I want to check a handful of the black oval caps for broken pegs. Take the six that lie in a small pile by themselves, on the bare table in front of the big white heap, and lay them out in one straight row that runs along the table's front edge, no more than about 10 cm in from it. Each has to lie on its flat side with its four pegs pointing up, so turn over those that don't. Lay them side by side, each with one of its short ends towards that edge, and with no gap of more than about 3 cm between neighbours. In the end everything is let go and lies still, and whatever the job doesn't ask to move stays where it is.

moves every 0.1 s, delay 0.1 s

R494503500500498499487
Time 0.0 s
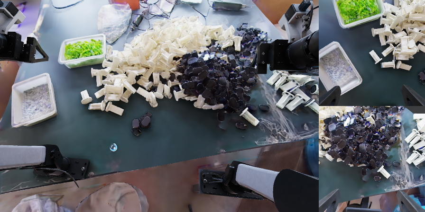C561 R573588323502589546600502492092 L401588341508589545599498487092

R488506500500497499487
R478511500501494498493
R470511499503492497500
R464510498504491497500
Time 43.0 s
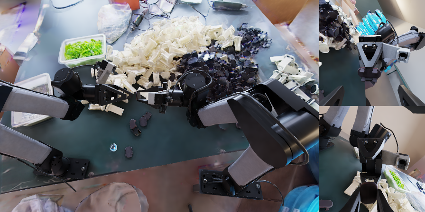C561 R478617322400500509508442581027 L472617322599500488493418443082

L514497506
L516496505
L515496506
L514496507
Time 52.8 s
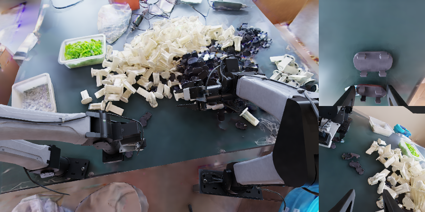C561 R512626323407535507491458590047 L454659283491600498515500401063

hold
hold
hold
R494502502497506499510 L502495501501500497500
R489503503494511498510 L504491502502500495500
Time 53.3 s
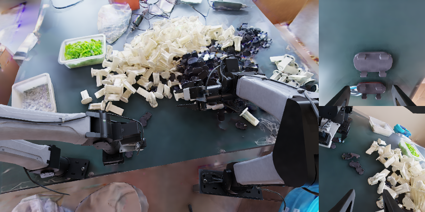C561 R512626323407535508492459591051 L454659283491600498515500401063

R480505499490517496506 L507480503503500489500
R473505497488521495500 L509472504504501484500
R469506498486524495500 L498467509505500480500
R470507501485528495500 L485469513505499480500
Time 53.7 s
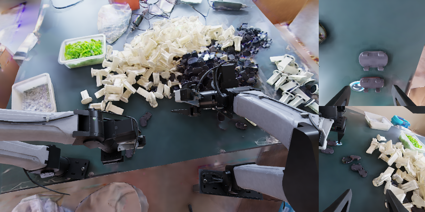C561 R504629318410541516503470595057 L457652284506600502515501401063

R474507504486528495500 L471475516504499482500
R477506506488528495500 L466479518503499484500
R484504508491525496500 L468486512502501489500
R485505507492524496500 L466488510501502489500
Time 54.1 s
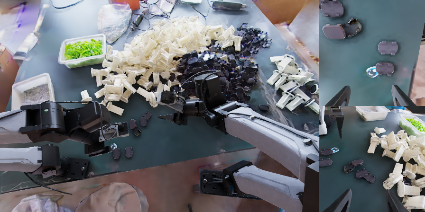C561 R495632315417550525520485597057 L448643291527596510524503403063

R484505505492524496500 L466489509501503489500
R485504503494522497500 L468490508501503489500
R482504502494523497500 L472490507501502490500
R479503503493526496500 L475492507501501491500
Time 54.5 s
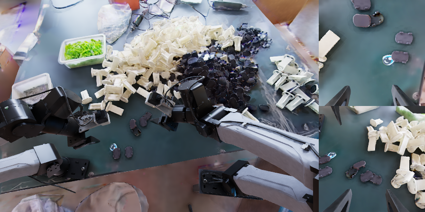C561 R489635312425558532535495593057 L437638298537591516531504405063

R474503501491527496500 L485495502500503493500
R472501503490529496500 L496498495500507495500
R474502505490530495500 L504500490499509497500
R475505502489530494500 L504500492499507497500
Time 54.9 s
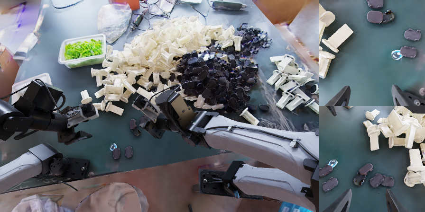C561 R479637307434566536551504586057 L432637300540590518534504406063

R477509501490528493500 L503501494499505498500
R481510501491526493500 L503500494499504498500
R487509502494522493500 L503501495499503498500
R493510503497517493500 L501501497
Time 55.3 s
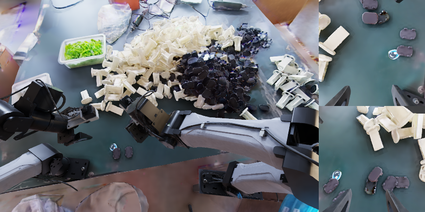C561 R471641305447575539568510572057 L433637299542589516530503405063

R496511504499512494500
R498512504500508494500
R497510504501506495500
R495506503502504496500
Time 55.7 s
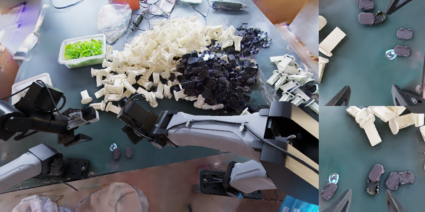C561 R471645305455580539574510566057 L433637298543589514528502404063

R494504503503502497500
R495504503504502497500
R496506504504501496500
R496504504504501497500
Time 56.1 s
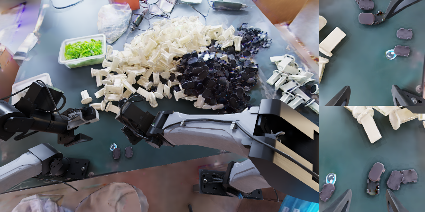C561 R470648304457582537575510565057 L433637298543589514529502404063

R496501504505501498500
R496498504505501498500
R496497504505501499500
R496497505505501499500
R496497505505501499500
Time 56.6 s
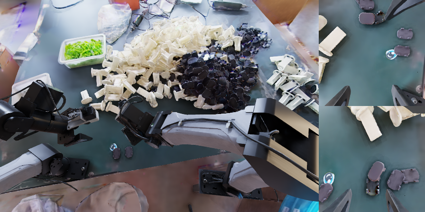C561 R470649304458583537575509565057 L433637298543589514529502404063

R496497504505501499500
R497498504504501499500
R498498503
R499498503
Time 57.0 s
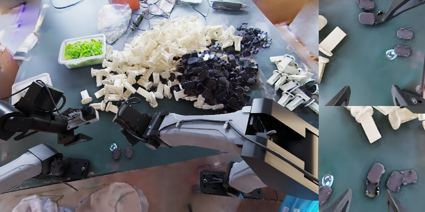C561 R470648305459582541576505565057 L433637298543589514529502404063

R499499501
hold
hold
hold
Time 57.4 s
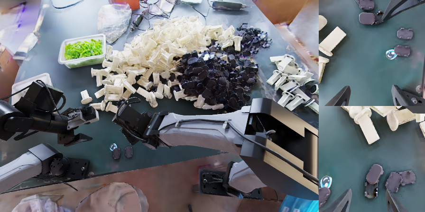C561 R470648305460581542576505564057 L433637298543589514529502404063

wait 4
R499505499499499499490
R499512499498499497490
R501518498498498496494
R501518498498498496500
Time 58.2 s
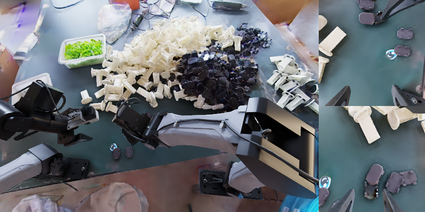C561 R470651305462583541576504564047 L433637298543589514529502404063

R500512498498498497500
R501511498498498497500
R502511498498498497500
R502511497498498497500
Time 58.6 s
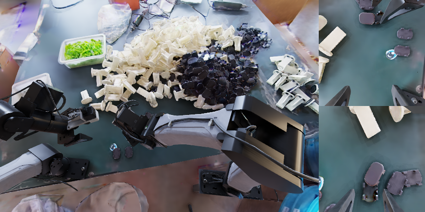C561 R470655305464585540577502564047 L433637298543589514529502404063

R502510497498498497500
R502511497498498497500
R502509497498498497500
R502507498498498498500
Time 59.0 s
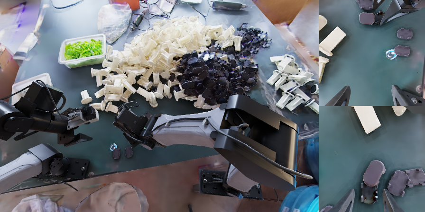C561 R471657305466586539577501564047 L433637298543589514529502404063

R502506498499498498500
R501505498
R501505498
R501504498
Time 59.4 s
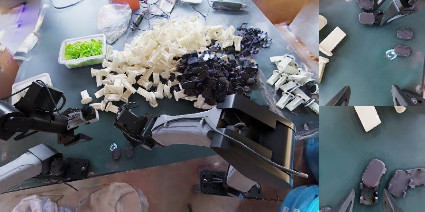C561 R471658305467586538577501564047 L433637298543589514529502404063

R502503498
R501502498
R501502498
R501502498
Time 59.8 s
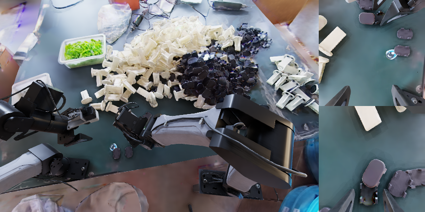C561 R471658305467586538576500565047 L433637298543589514529502404063

R501502498
R501502498
R501502498
R502501498
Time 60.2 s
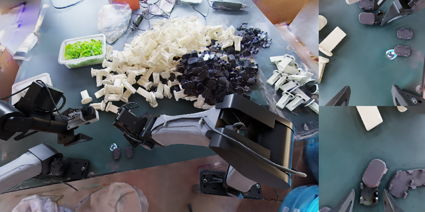C561 R470659305467586538575501566047 L433637298543589514529502404063

R502501499
R502501499
R502501499
R502501499
R502501499
R502501500
R502501499
R502501499
R502501500
R502501499
R502501499
R502501499
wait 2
R501501500499501499472
R501501500500501500472
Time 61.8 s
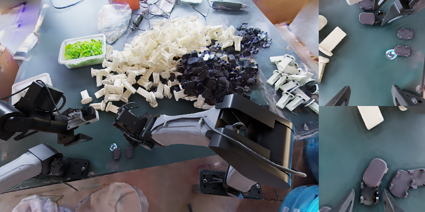C561 R471659304467587537575501566034 L433637298543589514529502404063

R501500500500501500485
R500500501500501500493
R500500500500500500493
R500500500500500500493
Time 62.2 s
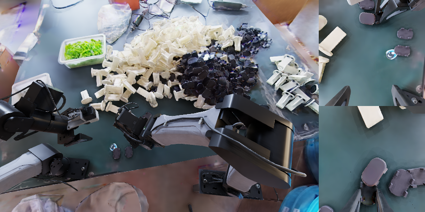C561 R471659304467587537575500566027 L433637298543589514529502404063

R504496498 L508499505502500497500
R508492496500501500490 L516498510504500494500
R516484490500506500490 L529497517507501490500
R523477484499511499490 L540495522509503487500
R521473480500519500490 L547494526510503485500
R518474480501525501490 L551494529510503483500
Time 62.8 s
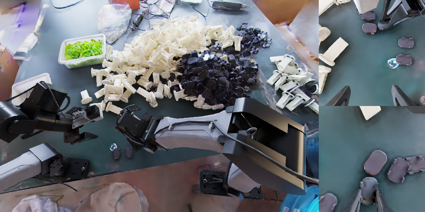C561 R475655299470588537579501562027 L441637302550585518527505404063

R516480481502529500490 L553493529510503482500
R514480484502531501490 L555491529510503481500
R509476487503532502490 L556489528510504480500
R506476488504533503490 L555489526510504480500
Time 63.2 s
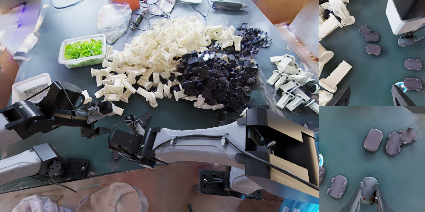C561 R478652290481589542591500542027 L453639308559577522525508403063

R504487488504530503490 L551491523509505482500
R504499489503527501490 L547492519508505484500
R507505496503520499490 L537489514507504486500
R504507502503513499490 L529493509504504489500
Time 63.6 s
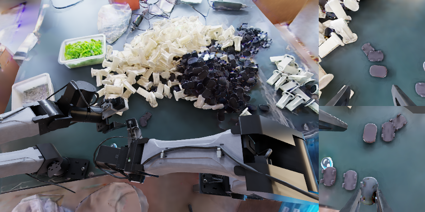C561 R477651284488588545598502521027 L464642314566571523523510403063

R499506506504508501490 L522497505502503492500
R496508506504504501490 L519502503500503494500
R495506506504503501490 L515501500500503495500
R495506506504502501490 L513502499500503496500
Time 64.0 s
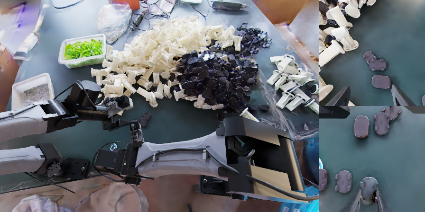C561 R477654284491589546599502516027 L467643316568569523523510403063

R496506505504502500490 L512502498499503496500
R497508505504502500490 L512505498499503497500
R498507505504502500490 L511505498498503497500
R498506505504501500490 L510505497498503498500
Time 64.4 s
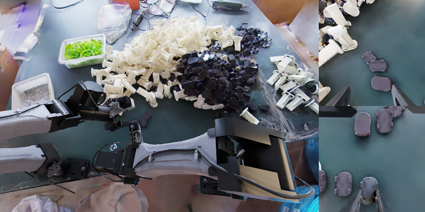C561 R476656284491589546599502515027 L467645316568570522523508403063

R499506505504501499490 L510504497498503498500
R501506504504501499490 L509503497499503498500
R502505504504501499490 L510500498499503497500
R502502505504501499490 L510498498500503496500
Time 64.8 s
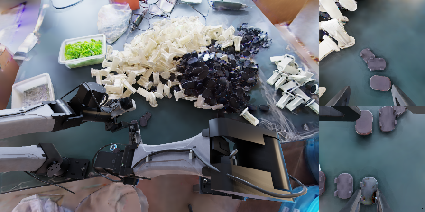C561 R476658284491589546599502516027 L467647315566572520523507403063

R502501505504502499490 L510497498500503496500
R502501505504502499490 L510497499500503496500
R502501505504501499490 L510497498500503496500
R501501504504501499490 L510497499500503496500
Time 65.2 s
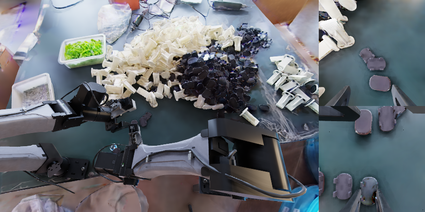C561 R476658284492588547599501515027 L468647315567572520522506403063

R501500503 L509496499501502497500
R501500502 L506497499501502497500
L504497500
hold
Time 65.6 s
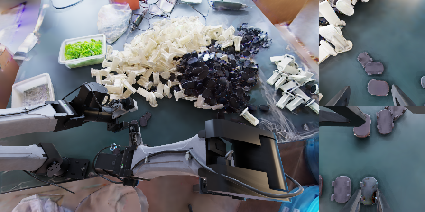C561 R476658285493587549599500515027 L470646315570569519520506402063

hold
hold
L498501500
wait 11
R500500500499500501516 L499506498499502505500
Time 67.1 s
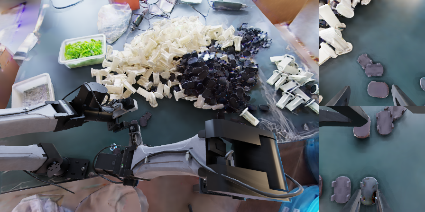C561 R476658285493587550599500515027 L470646315570569519520506402063

R500500500499500501516 L499510497498504510500
R500500500499500500511 L500514497497506514500
L503511500498507516500
R498494499500500502500 L505509503499506515500
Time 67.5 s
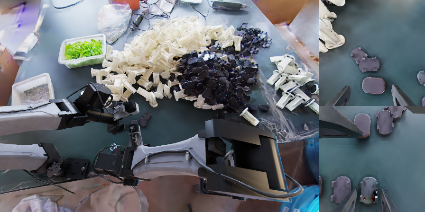C561 R476658285493586550599500515041 L470651312563577511515503401063

R496488499500500504500 L503511503499505513500
R494480499500500507500 L500512503499503511500
R493475500500500509500 L498511503500501508500
R492472500501500510500 L500506504501501506500
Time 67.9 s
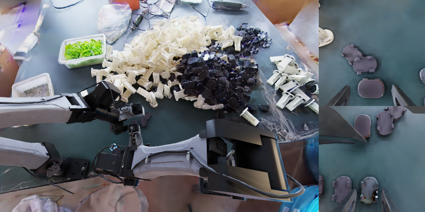C561 R475656285490586550599503515041 L470656312555584506511500401063

R494475500500500508500 L502502505501500504500
R495481500500500507500 L502502506501500503500
R496483500500500506500 L502501506502500503500
R496482500500500506500 L502501506502500503500
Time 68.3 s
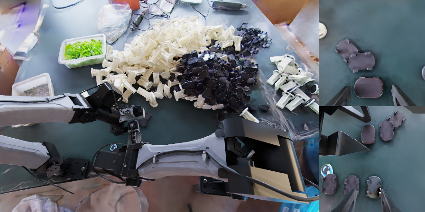C561 R474652285485585550599508515041 L469657311553585505510499401063

R496482500500500506500 L502501506501500503500
R497484500500500505500 L503501506
R497487499500500504500 L503501506
R498489499500500504500 L503501506
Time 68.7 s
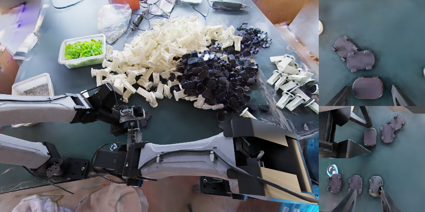C561 R473649285483585551598511515041 L469659311551586504510498401063

R498489500500500503500 L503499507
R498490500500500503500 L503499507
R499490500 L504498507
R498491500 L504498507
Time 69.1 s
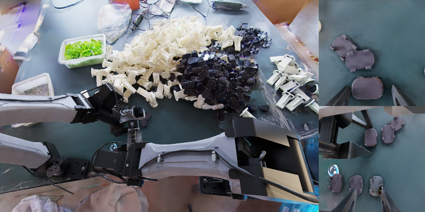C561 R473648286482584551598512515041 L468659311551586504510498401063

R499494500 L504498507
R499498500 L504498507
L504497507
L503497505
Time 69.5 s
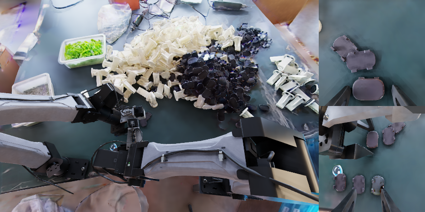C561 R473647286481584551598514515041 L469659312550586504511499401063

L502498503
hold
hold
hold
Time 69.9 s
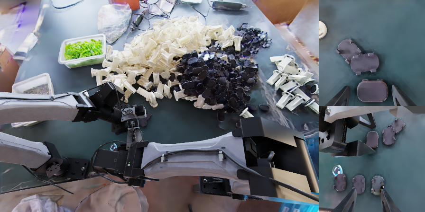C561 R473647286481584551598514515041 L469659313550586506510500401063

hold
L499500499499500501472
L499500499499500501472
L499500499499500501484
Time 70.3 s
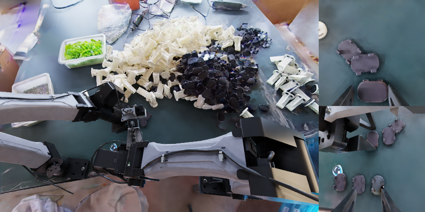C561 R473647285481584551598514515041 L470658313550586506510500401042

L499501499499500501493
L499501499499500501493
L499501499500500500493
R499495506504496502526 L501494501502500498490
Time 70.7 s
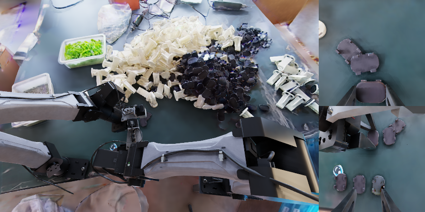C561 R473647285480584551598514515041 L469659312550587505510500401042

R498490512509492505526 L503488502503500495490
R500483519514488508514 L506476504503499491490
R503479526519485510500 L508464505502498486490
R502477532522485510500 L508459506495495483490
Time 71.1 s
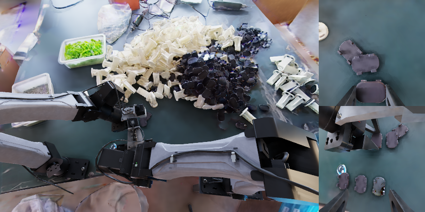C561 R474644287471579553595518524067 L470655313553585507510502401042

R500476532523485510500 L507461506487492481490
R497475530523485510500 L504467507481490482490
R497474529523485511500 L504470504478490482490
R497472528523485512500 L504471502477491482490
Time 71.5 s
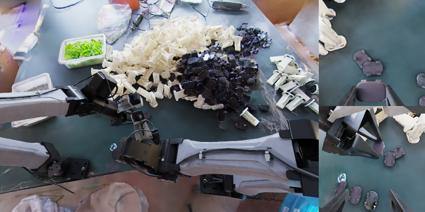C561 R476639295458567561589520540067 L471647317564577503519488403042

R496472526522485512500 L504472502476492482490
R494471523522484513500 L504473502476492482490
R493469522522483513500 L504476502475492483490
R494468520522482514500 L503478501474492483490
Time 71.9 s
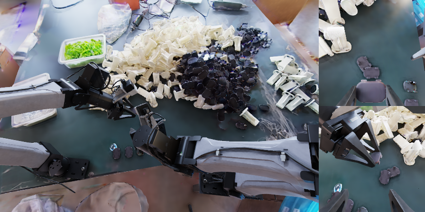C561 R479635303446553566583519553067 L471641320574567496525466409042

R494465519522481514500 L503477502474492483490
R495464518523481515500 L503476503474492483490
R495463516524480515500 L504474505475492482490
R495462514524480515500 L504472507476492482490
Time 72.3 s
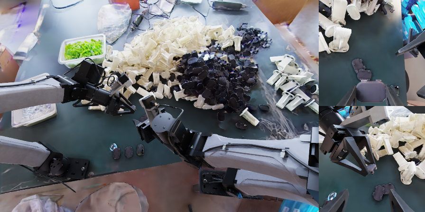C561 R480630311434538565574517565067 L470637321582556489529443424042

R495462513525480514500 L504471509477491481490
R495466512525480513500 L504471509477492481490
R496470511525480512500 L503472509478492481490
R495472511523481511500 L501475507477492482490
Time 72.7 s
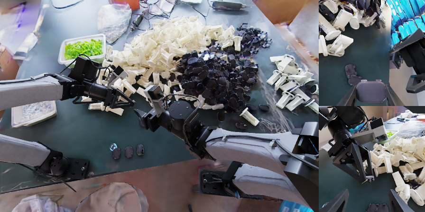C561 R481624319423521560563512576067 L471630325590541489527424440042

R494472511523483511500 L499477505476492482490
R488474510520486510500 L498478504476493483490
R482473512518489509500 L498477505477493482490
R484471508516492508500 L498475506478493482490
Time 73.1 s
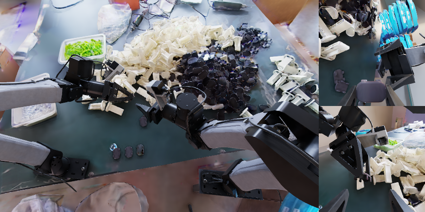C561 R479624325416512553554509584067 L472625328596526491521410462042

R491474503513494507500 L497475505478493483490
R498480500511496505500 L496473505479493483490
R500485499509498504500 L495472505480493483490
R500486500509498503500 L494478503482494485490
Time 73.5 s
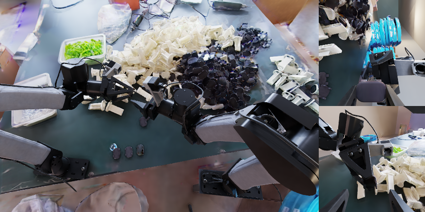C561 R476621326414507550551507586067 L472622330599513496512402483042

R500486500509498503500 L494483501484495487490
R494488504508499503500 L494486499490496491490
R488491508506500503500 L494489498496497494490
R489492507504500502500 L494491498499498496490
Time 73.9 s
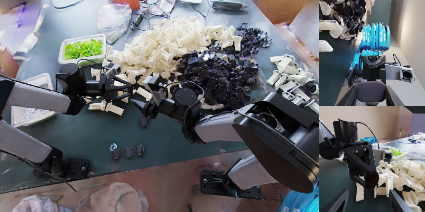C561 R475619327413504550550503587067 L472618331600502498502400501042

R488493505503500502500 L494495498500498497490
R489493504502501502500 L494497498
R487496505 L494499498
R487497503 L496500499
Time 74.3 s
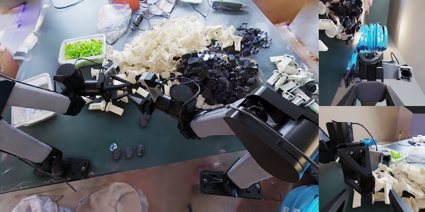C561 R472618330413502549549502587067 L471617331600501499501400502042

R488497503 L498499500
R490497503
R492499502
R493500502
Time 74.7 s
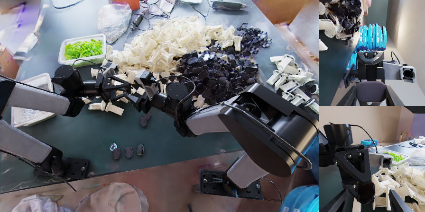C561 R470617331413501549549501587067 L470616330600499499499400500042

R492501502
R493500502
R495501501
R497502500
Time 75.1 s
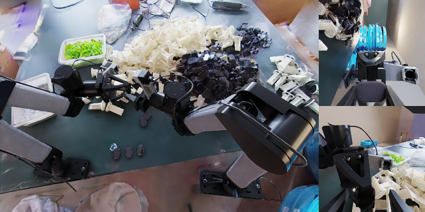C561 R468617331413500549549501587067 L470616331600499500499400500042

R497503499
R497503499
R497503500
R498502500
hold
